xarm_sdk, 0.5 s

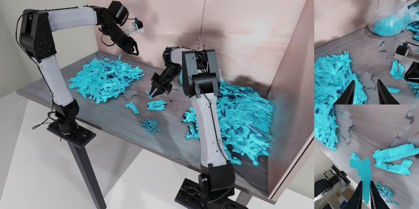R 318 91 86, -22 52 -82, 24 -79 -57, 16. L 398 235 239, 59 -22 -77, -43 -90 -7, 42. Camera -314 -297 602, 68 39 -62, 50 -87 0
right.set_servo_cartesian([318.1, 90.9, 85.7, -145.5, 2.7, 19.0])
right.set_gripper_position(144)
left.set_servo_cartesian([397.7, 235.4, 239.4, -174.8, -39.1, -28.7])
left.set_gripper_position(375)

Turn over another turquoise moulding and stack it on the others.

right.set_servo_cartesian([319.3, 104.7, 71.0, -159.1, -12.6, 35.3])
right.set_gripper_position(83)
left.set_servo_cartesian([396.0, 286.1, 226.8, -174.6, -18.2, -19.7])
left.set_gripper_position(385)
